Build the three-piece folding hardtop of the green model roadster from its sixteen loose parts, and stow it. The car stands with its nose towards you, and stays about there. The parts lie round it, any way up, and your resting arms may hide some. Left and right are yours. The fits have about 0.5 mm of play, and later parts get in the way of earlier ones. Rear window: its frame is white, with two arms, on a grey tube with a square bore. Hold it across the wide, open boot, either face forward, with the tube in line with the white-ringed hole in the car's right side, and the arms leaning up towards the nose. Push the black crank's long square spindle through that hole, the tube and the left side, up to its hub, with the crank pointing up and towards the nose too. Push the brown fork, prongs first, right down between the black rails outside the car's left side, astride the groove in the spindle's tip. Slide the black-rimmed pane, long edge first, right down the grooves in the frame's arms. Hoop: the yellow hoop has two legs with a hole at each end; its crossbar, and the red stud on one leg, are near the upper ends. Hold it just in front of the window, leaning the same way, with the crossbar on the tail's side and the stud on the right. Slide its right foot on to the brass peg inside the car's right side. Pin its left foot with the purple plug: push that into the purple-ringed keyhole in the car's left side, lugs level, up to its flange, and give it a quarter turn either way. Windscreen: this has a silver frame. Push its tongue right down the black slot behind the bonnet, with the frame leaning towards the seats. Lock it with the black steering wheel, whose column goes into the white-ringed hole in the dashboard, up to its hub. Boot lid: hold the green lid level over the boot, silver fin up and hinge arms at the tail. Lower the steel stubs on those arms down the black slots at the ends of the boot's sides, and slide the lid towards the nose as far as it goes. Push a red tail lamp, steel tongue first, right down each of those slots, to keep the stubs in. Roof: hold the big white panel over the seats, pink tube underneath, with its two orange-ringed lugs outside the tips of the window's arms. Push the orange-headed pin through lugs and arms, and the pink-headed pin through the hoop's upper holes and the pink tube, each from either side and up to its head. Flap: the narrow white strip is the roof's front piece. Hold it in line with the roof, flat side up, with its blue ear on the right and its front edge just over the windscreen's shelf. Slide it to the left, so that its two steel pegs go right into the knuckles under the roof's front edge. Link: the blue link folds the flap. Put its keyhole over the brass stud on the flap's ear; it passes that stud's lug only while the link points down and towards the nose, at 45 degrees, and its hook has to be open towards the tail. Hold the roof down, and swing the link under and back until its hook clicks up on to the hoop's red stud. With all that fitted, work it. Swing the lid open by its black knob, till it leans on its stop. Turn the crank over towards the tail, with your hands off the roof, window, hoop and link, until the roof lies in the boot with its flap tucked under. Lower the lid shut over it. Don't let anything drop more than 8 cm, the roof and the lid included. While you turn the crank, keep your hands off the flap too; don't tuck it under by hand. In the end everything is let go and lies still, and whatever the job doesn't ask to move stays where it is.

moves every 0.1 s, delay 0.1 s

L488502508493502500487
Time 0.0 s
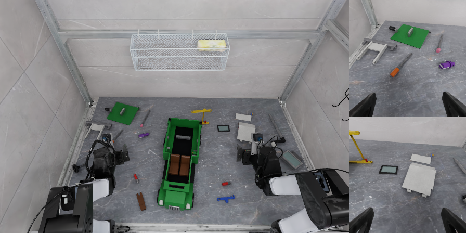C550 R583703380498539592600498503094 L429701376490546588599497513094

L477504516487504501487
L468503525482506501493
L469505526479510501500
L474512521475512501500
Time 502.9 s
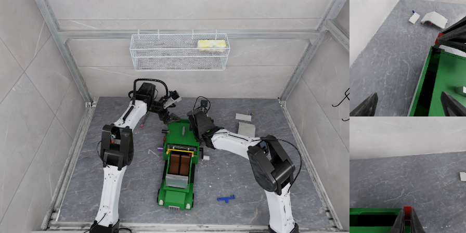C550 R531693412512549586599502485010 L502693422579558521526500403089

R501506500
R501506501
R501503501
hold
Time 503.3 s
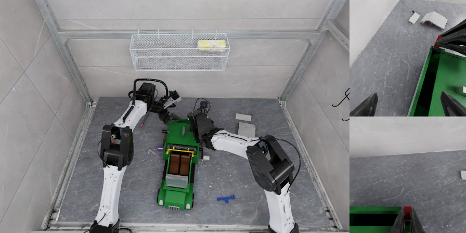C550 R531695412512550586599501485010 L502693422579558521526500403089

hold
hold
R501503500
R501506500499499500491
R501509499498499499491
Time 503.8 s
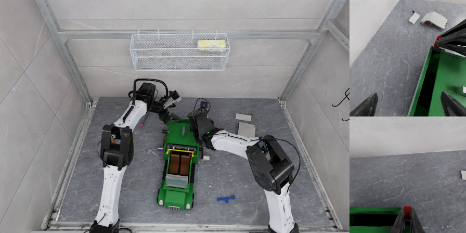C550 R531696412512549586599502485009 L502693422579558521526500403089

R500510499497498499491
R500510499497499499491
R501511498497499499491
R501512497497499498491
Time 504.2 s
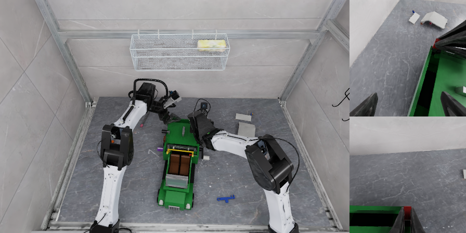C550 R531698412511551585599501486010 L502693422579558521526500403089

R501512496497499498491
R502514495496499497491
R502516495496499497491
R502517494495499497491
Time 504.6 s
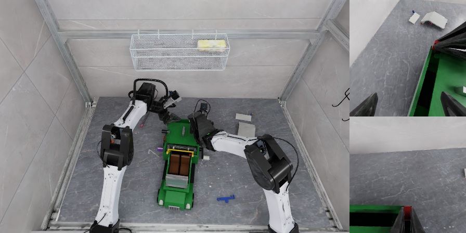C550 R531699412511551586599501487010 L502693422579558521526500403089

R503520493494499497491
R503522492493499496491
R504525491492499495491
R504528490491499495491
R505531488490499494491
R505533487489498494491
R505534487489498494491
R506536486488498493491
R506539485487498493491
R507541484486498492491
R507541484486498492491
R507541484486498492491
R506538485487498493491
R506536486488498493491
R506533487489499494491
R505530489490499494491
R504528490491499495491
R504525491492499495491
R503522492493499496491
R503520493493499496491
R502518494494499497491
R502515495495500497491
R501512496496500498491
R501509497497500499491
R501507498498500499491
R500504499499500500491
R500501500500500500491
R500501501
R500501501
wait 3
R500501501500501500514 L490494492498497502500
R500500501500501500512 L479488483497494503500
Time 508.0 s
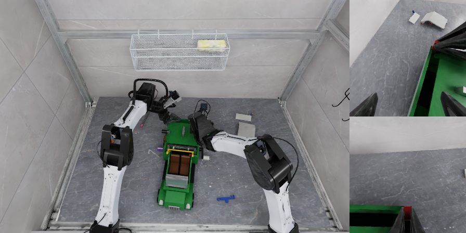C550 R531699412511550586599501487011 L502693422579558521526499403089

R500500501500500500510 L470481475496492505500
R500498501 L474473484500492504500
R500495501 L471467487503491505500
R499496500 L469473481501490506500
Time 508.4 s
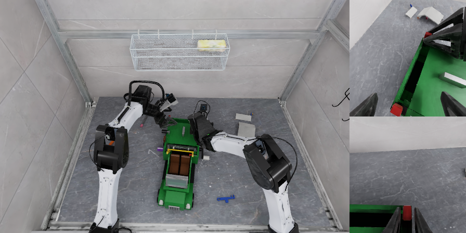C550 R532700413511551586599501487021 L495689415576561522530497405089

R499496500 L465481473497488507500
R498495499 L462481472497487508500
R497494499 L460481472498487508500
R496493498 L460482471497487509500
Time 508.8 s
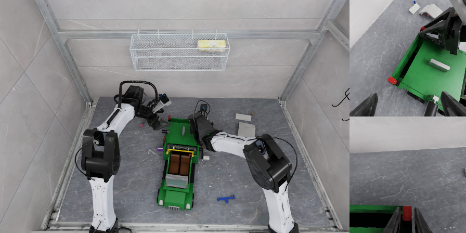C550 R532700413511551586599501487021 L486685406570566527539496408089

R496491493 L460486469496487509500
R495488489 L460489468495487509500
R497486485 L459492466495487509500
R497482481 L459494465495486509500
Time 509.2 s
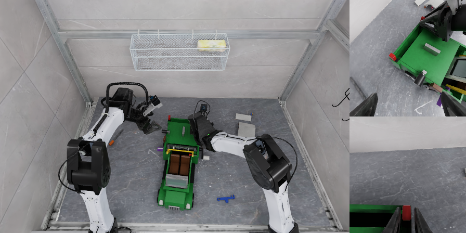C550 R532700412511551585599500487021 L474680397563571532549497413089

R496479478 L459495465494486509500
R496476477 L460496464494487509500
R497475478 L459498465494487509500
R498473479 L459501463494487509500
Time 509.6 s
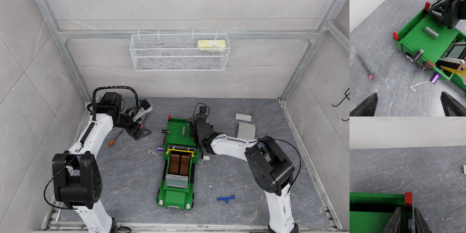C550 R530699407511552585599499488021 L463678388554576536558497419089

R499473479502501502500 L459503462494487509500
R514478485502502502500 L464504465494489509500
R530485490502504502500 L468505468495490508500
R540489495502505502500 L472506471495491508500
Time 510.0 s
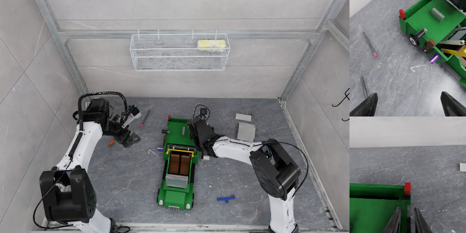C550 R532698402511553584599499488021 L452678379545581538567498426089

R544489500503505502500 L476508474495493507500
R543487502504504503500 L479507478496494506500
R535484502505502503500 L483508481497495506500
R533484502506501504500 L487506485497497505500
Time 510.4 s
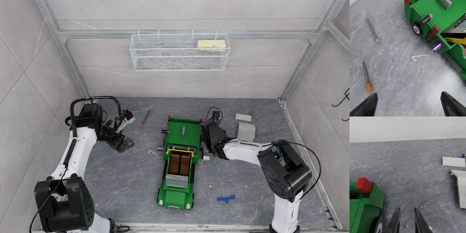C550 R549702401517554582598497481021 L446679373540583538572498431089

R534485502506501504500 L491504488498498504500
R533486502505501503500 L494502491499498504500
R534486503505501503500 L494502492499498503500
R534485504506501503500 L495501492499499503500
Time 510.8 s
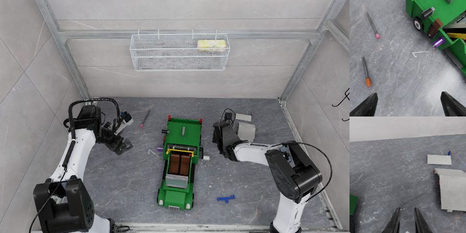C550 R562704401520554581597498477021 L445680372538584538572498431089

R532486503506500503500 L495501493499499503500
R533486503505500502500 L495501492499499503500
R531486504505500502500 L495501493499499503500
R529485504506500502500 L495501493500498503500
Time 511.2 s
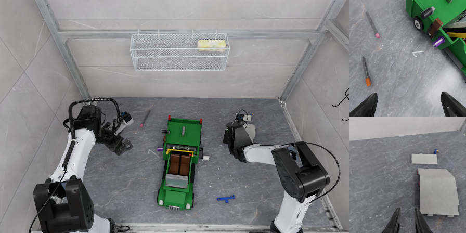C550 R575707401523555580596498474021 L445680372538584538572498431089

R518484503506499502500 L495501493500498503500
R514484503506499501500 L495501493500498503500
R511483504506498501500 L495501494500498503500
R512483503505499501500 L495501494
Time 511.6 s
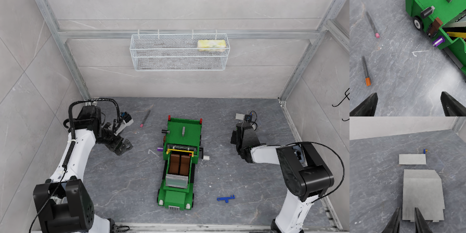C550 R582708402523554581596499473021 L445680372538585537572498431089

R513484503505500501500 L496500495
R509484502505499501500 L497501496
R506484502505499501500 L497501496
R505485502504499501500 L497501496
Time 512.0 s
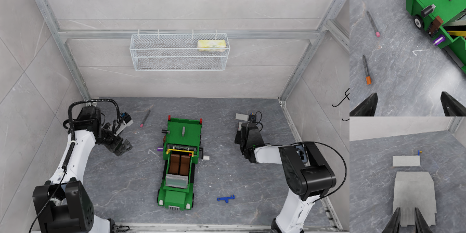C550 R587709402524554581596499472021 L445680371537585538573499431089

R506484502504499501500 L497501497
R506485502504499501500 L497500497
R506485502504500501500 L497500497
R503485501504499501500 L497501497
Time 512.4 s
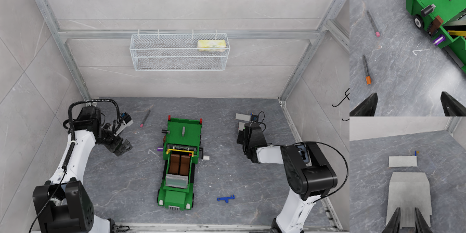C550 R590709402525554581596499471021 L445680371537585538573499431089

R500485501504499501500 L497501497
R498485501504499501500 L497501497
R498484502504499501500 L497500497
R498484502504499501500 L497500497
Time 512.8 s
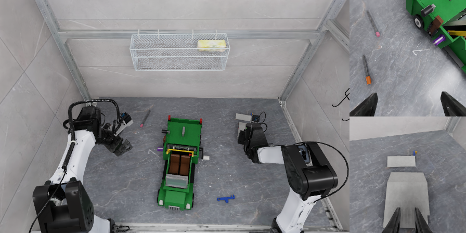C550 R590709402524554581596499471021 L445680371537585538573499431089

R498484502504499501500 L498500497
R498484502504500501500 L498500497
R498484502504500501500 L498501497
R499485501504500501500 L498501497
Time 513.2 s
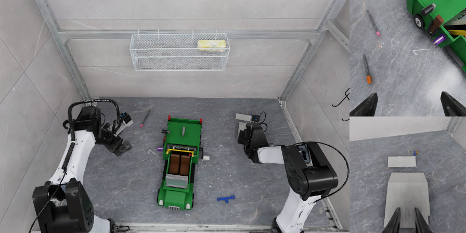C550 R590708402524554581596500472021 L445680371536585538573500431089

R499487501504500501500 L498501497
R499487501503500501500 L498500498
R499488501503500501500 L498500498
R499488501503500501500 L498500498
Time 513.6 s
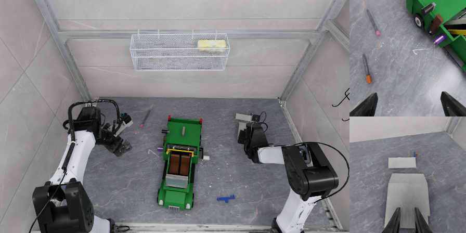C550 R590708402524553581596500472021 L445680371536585538573500432089

R499488501503500501500 L498500498
R499488501503500501500 L499500499
R499488501503500501500
R499488501503500501500
R499489501
R499494500
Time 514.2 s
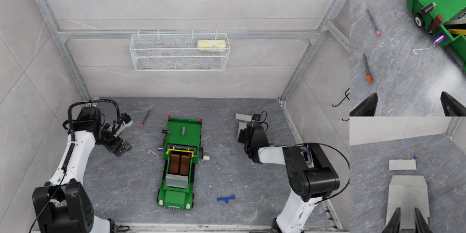C550 R590705403524551583596501472021 L444680371536585538573500432089

hold
hold
hold
hold
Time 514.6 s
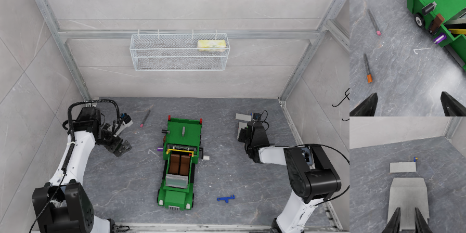C550 R590704403524551583596501472021 L444680371535585538573500432089

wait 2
R500508502499500500540
R501515505499500500540
R502521507499500500540
R502525508499500500534
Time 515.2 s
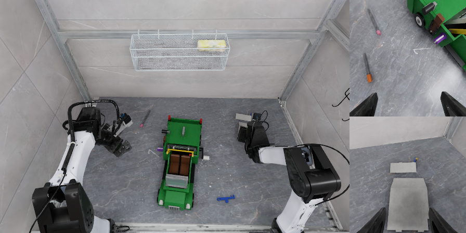C550 R590706403523551583596502472070 L444680371535585538573500432089

R503523508499500500524
R502514507500500500507
R502509507
R502509508
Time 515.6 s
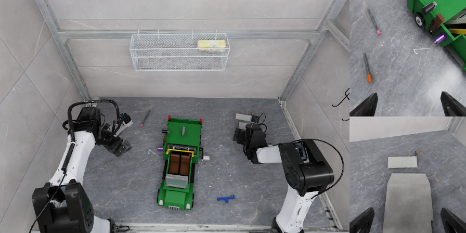C550 R590711404523552582596502472093 L444680371535585538573500432089

R503513508
R503515508
R503514508
R502509508
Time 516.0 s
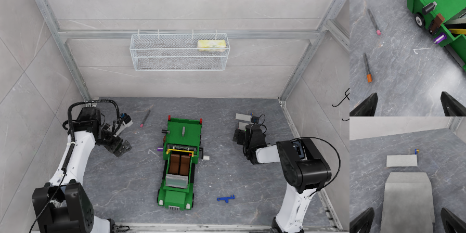C550 R591714404523552582596502472093 L444680371535585538573500432089

R501505508
R501503508
R501503507
R501504507
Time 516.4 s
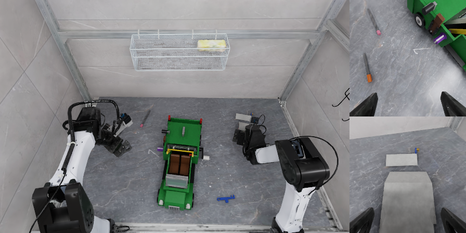C550 R591714405523552582596502472093 L444680371535585538573500432089

R501505506
R501505506
R501505506
R501505506
R501505506
R501505506
R501505506
R501505505
R501503502
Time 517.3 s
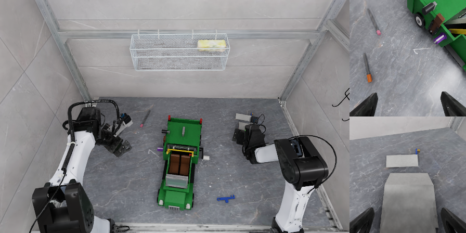C550 R591715406523552582596502472093 L444680371535585538573500432089

hold
hold
hold
R501503502
R502506503
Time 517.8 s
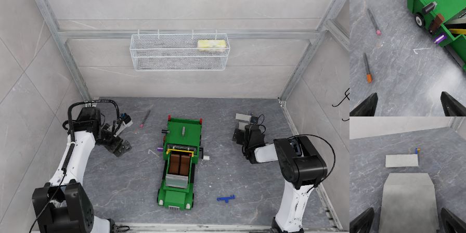C550 R591715406523552583596502472093 L444680371535585538573500432089

R502507503
R501508503
R500507504
R500505504
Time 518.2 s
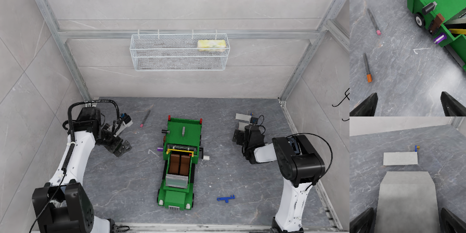C550 R591718407523552582596501472093 L444680371535585538573500432089

R500503503
hold
hold
hold
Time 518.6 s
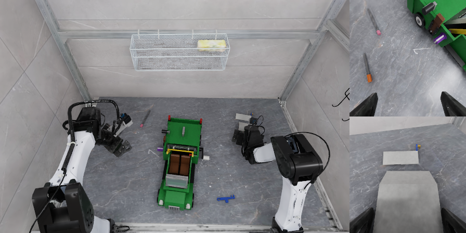C550 R591719407523552582596502472093 L444680371535585538573500432089

hold
R500500500500500499460
R500501500500500499460
R500501500500500499460
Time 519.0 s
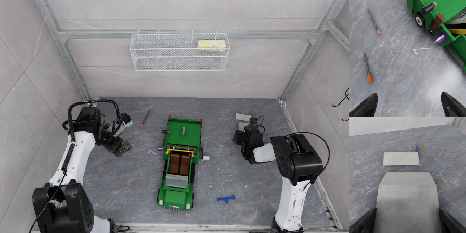C550 R591719408523551583596501472083 L444680371535585538573500432089

R500501500500500500460
R500501499500500500460
hold
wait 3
R500493499 L490509506501498499460
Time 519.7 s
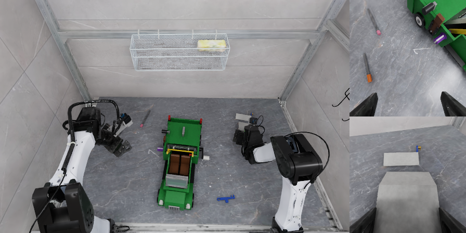C550 R591719408523551583596501472083 L444680371535585538573500432089

R500486499 L479518513503495498460
R500479499 L471525520504493497468
R500479499 L480519519504496497488
R500472500 L482519522506498496494
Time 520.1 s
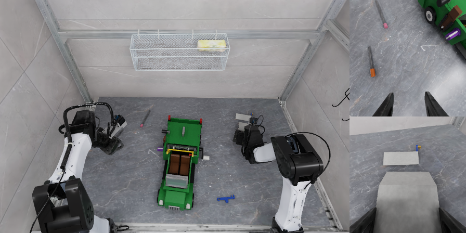C550 R591718407523553582596501472083 L436686373532585541579499439039

R500467502 L481519524507498496500
R500463502 L475525527508496496500
R500467502 L482520522506498497500
R490466496 L483518522507498497500
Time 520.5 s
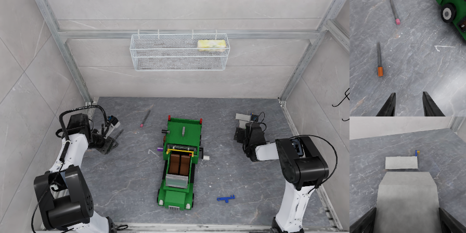C550 R591712407523552582596501472083 L429694377532583546583499444039

R480465489500499500490 L481517524508497496500
R472460484 L474524526508495496500
R476465487500499501490 L481521521506497496500
R476468485 L485517520506498497500
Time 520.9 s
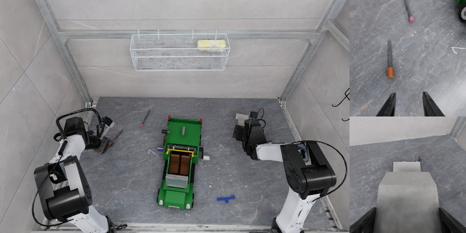C550 R584703405520552583597501476083 L421700382531580551586500449039

R477472482498502501490 L486512520506498497500
R473469478498502501490 L483515520506497496500
R466463477499501501490 L484516518505496496500
R468462477500502502490 L486513517505497497500
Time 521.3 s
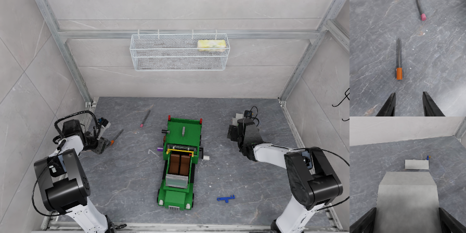C550 R575698400518555582598500478083 L416705386530578555588500452039

R471465476499503501490 L490509516505498497500
R472470474498504501490 L494506512504499497500
R472472472497504501490 L497504509503500497500
R473472472497504501490 L499502508503500498500
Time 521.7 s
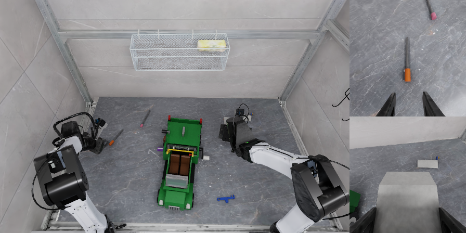C550 R563690394516557581598501480083 L414707388529576558589501454039

R473471471498504500490 L500502507502501498500
R473472471498504500490 L500502506
R473472470498504500490 L501503505
R474474470498504500490 L501503505
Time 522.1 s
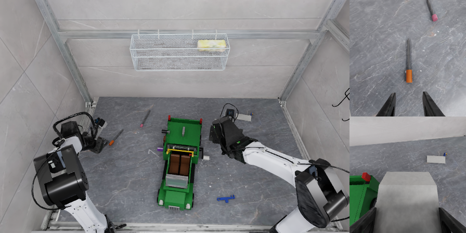C550 R550684387514560579598501482083 L413706389529576559589501455039

R475475470498504500490 L501503505
R476477470498504500490 L501503505
R476481470498504499490 L501503505
R476486470497504498490 L500502505
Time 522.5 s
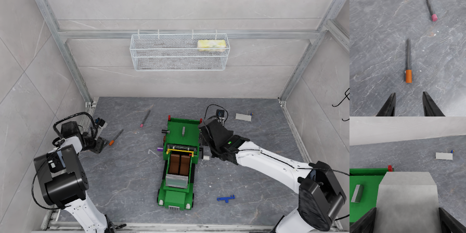C550 R538677380510561579599504484083 L414707389530576558589500454039

R476491470496504497490 L499499505
R476494470496504496490 L498496505
R476493470497504496490 L498495504
R476492470497504496490 L498495504
